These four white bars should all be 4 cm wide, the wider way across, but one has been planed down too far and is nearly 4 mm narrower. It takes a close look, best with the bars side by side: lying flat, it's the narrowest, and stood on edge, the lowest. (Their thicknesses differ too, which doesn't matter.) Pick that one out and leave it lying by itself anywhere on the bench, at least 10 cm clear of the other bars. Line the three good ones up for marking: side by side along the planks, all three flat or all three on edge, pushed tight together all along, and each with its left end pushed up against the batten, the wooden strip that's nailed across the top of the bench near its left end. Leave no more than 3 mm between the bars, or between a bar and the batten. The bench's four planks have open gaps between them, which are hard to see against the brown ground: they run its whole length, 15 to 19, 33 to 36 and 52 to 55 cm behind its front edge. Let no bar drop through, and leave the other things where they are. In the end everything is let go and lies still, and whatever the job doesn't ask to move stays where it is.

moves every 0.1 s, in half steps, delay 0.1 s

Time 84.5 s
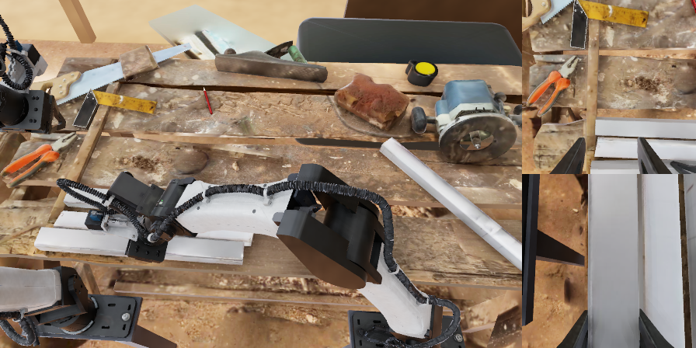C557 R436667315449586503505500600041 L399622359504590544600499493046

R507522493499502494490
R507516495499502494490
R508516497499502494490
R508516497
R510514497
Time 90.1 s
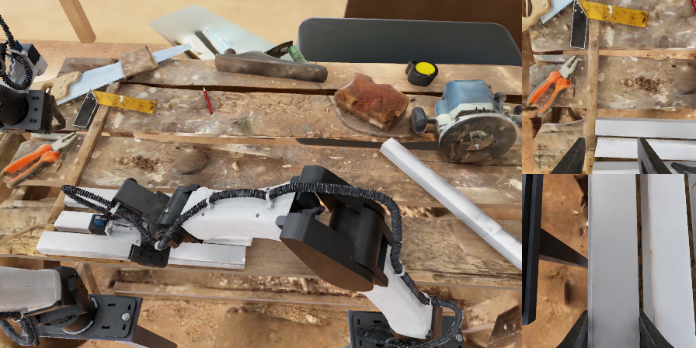C557 R437668313447585504506499600041 L399622359504590544600499493046

R528506497497498492490
R526508499497498492490
R524510499497500492490
R524510499497500492490
R524510499497500492490
R524510499497498492490
R524510499497500492490
R524510499497500492490
R524510499497498492490
R524510499497498492490
R524510499497500492490
R524510499497500492490
R524510499497500492490
R524510499497498492490
R524510499497498492490
R524510499497500492490
R526492499497500492490
R528474497497500492490
R530476497497500490490
R530476497497500490490
R530476497497500490490
R530476497497500490490
R530476497497500490490
R512466503
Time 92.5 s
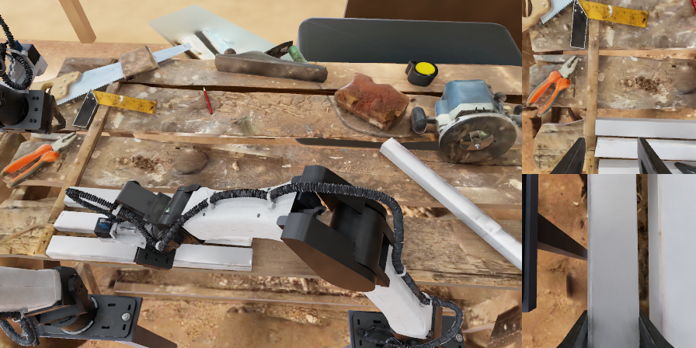C557 R441670312453588502506501600041 L399622359504590544600499493046

R499462506
R491464507503498508490
R485466508503498510490
R479470510505498513490
R475472511505500515490
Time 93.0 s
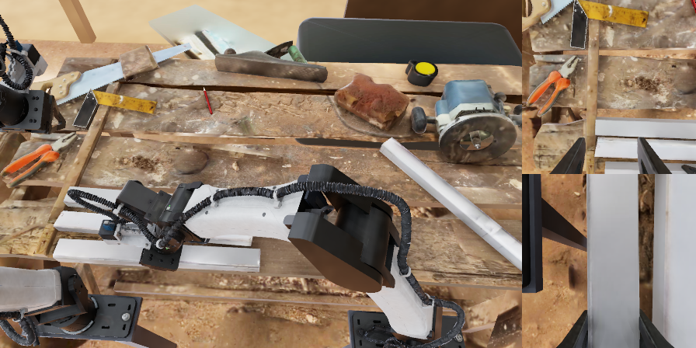C557 R445669311458591500505502600041 L399622359504590544600499493046

R473472511505500515490
R475474511503500514490
R477476510503500512490
R477476510503502512490
R475476507503502512490
R475476507503500512490
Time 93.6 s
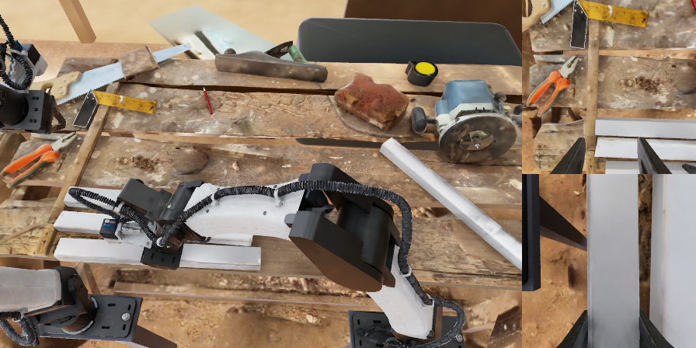C557 R445669311458591501505502600041 L399622359504590544600499493046

R475476505503500512490
R477480506503500510490
R481484504503500508490
R488490503501500506490
R492496501
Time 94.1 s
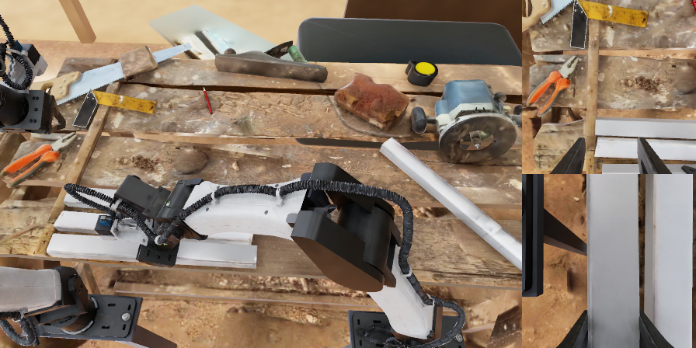C557 R443666312455589502505501600041 L399622359504590544600499493046

hold
hold
hold
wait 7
R500506500499502494490
R500510504499504488490
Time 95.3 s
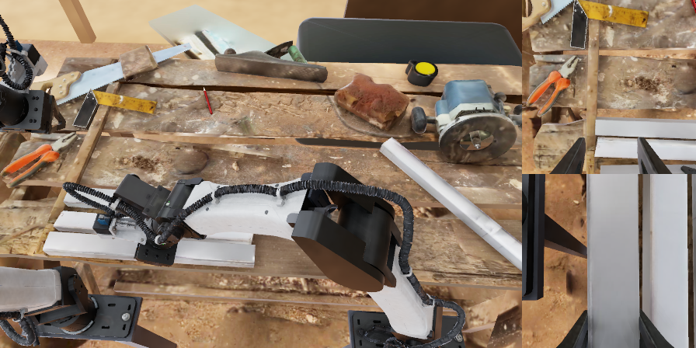C557 R442666313453588502505500600041 L399622359504590544600499493046

R500518504497504488490
R510542499498502484490
R525570495494502477490
R527584493495502475490
R523582494495502475490
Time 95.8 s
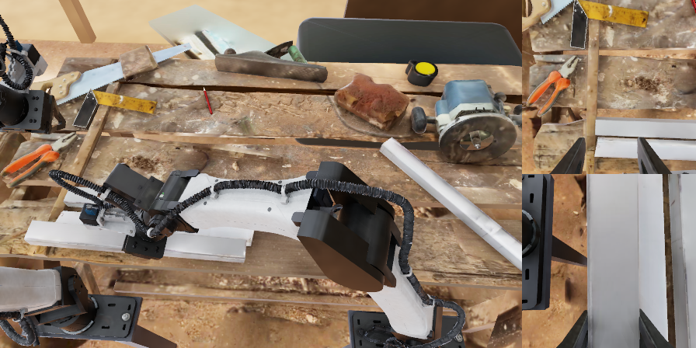C557 R438659314449586504506499600041 L399622359504590544600499493046

R519580494495502475490
R513572495496502477490
R510566497496502479490
R509564495496502479490
R511566493496502479490
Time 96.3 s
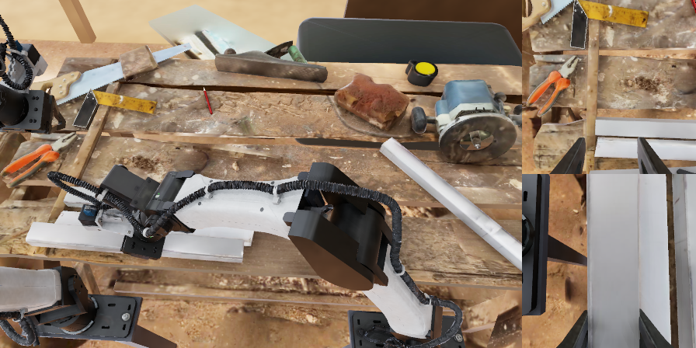C557 R436661315449586504506499600041 L399622359504590544600499493046

R511570493496502479490
R511572491496502479490
R513572489496502479490
R517572488496502477490
R519570488496502477490
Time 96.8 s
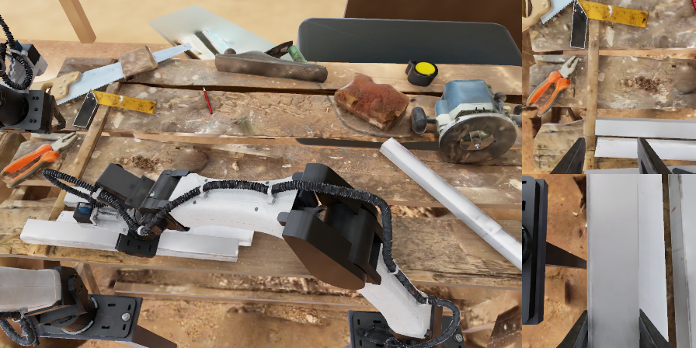C557 R434661316449586504506499600041 L399622359504590544600499493046

R519570488496502477490
R522570486496500477490
R524570486496500477490
R524566486496500479490
R519546490497500486490
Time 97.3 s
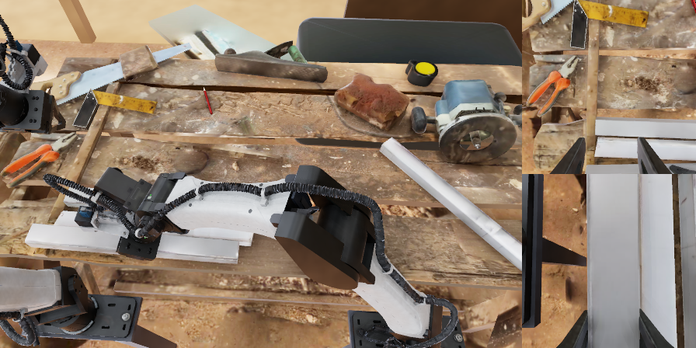C557 R434665315453588503506500600041 L399622359504590544600499493046

R512520497499502492490
R510514499499502494490
R510514499499502494490
R510514499
R510514499
R510512499
R510512499
R510512499
R510512499
R508510499
R508510501
R508510501
R508510501
R508508501
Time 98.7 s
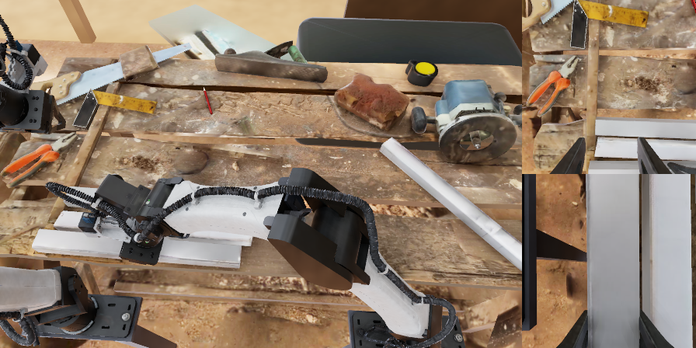C557 R435668314455589502507501600041 L399622359504590544600499493046

R506508501
R506506501
R506506501
R506506501
R506506501
R506506501
R506506501
R506506501
R506506501
R506506499
R514490499
R522476498
R528476497
R533476495501498494490
R539476494499498492490
R535476494499498492490
R533476491499498492490
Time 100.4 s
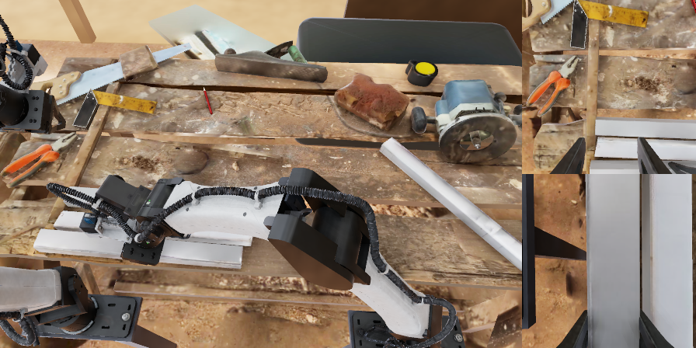C557 R435668314455589503507500600041 L399622359504590544600499493046

R531476493499498494490
R529476493
R529476493
R529476493
R523476494
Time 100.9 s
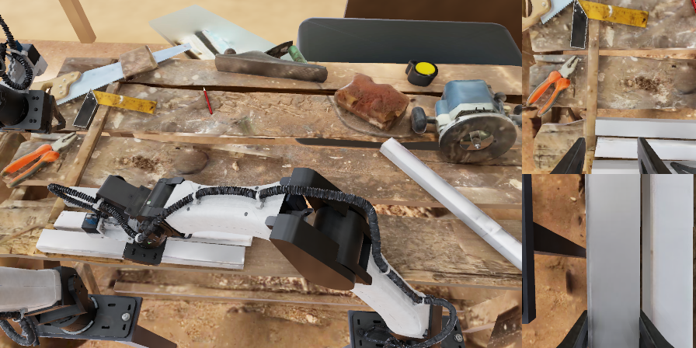C557 R438668314458591503507500600041 L399622359504590544600499493046

R508474497
R481462504503498514490
R475464505502498516490
R469466507504496517490
R467468507504496517490
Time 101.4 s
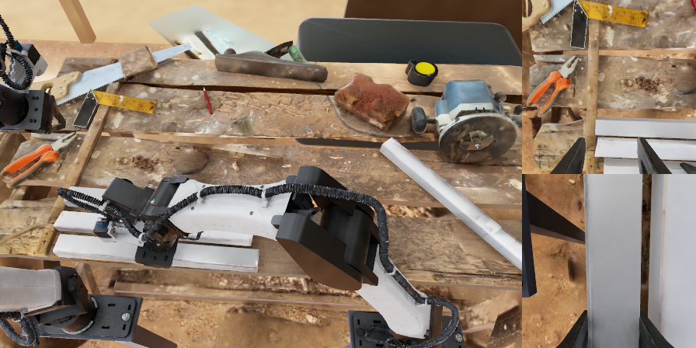C557 R444669312466594501508502600041 L399622359504590544600499493046

R469470507504498517490
R469470507504498517490
R500500500500500500490
R500500500
hold
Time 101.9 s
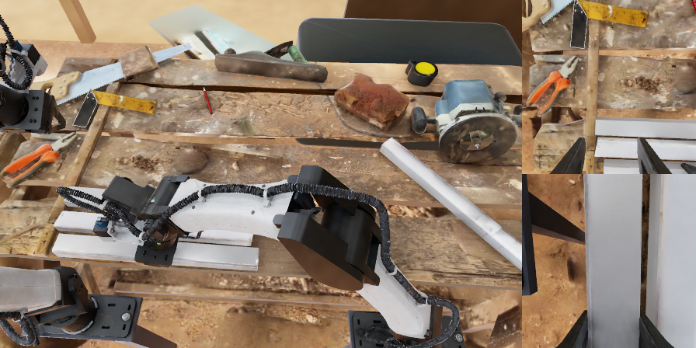C557 R444669312466594501507501600041 L399622359504590544600499493046

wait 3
R493506505502500500490
R487508509
R487508509
R483512508502498502490
R479518508
